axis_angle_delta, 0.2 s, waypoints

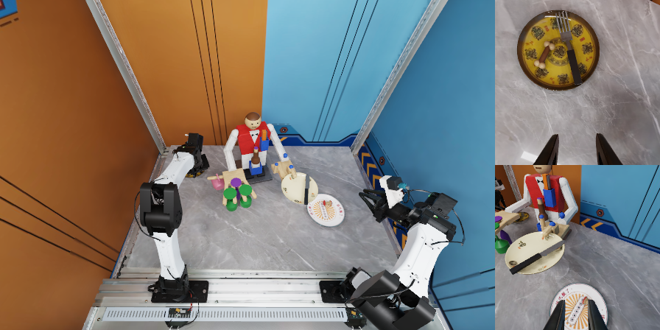R 253 -344 282, 81 51 -30, 54 -84 2, 21. L 492 297 130, 46 12 -88, 38 -92 7, 35. Camera -123 55 885, 64 1 -77, 0 -100 -1

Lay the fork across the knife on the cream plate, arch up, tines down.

right position: -0.4 0.9 0.3; rotation: 0.66 -0.53 0.54 3.8; gripper: 2.1
left position: 2.4 0.3 -1.8; rotation: 0.47 -0.34 0.82 10.0; gripper: 3.4
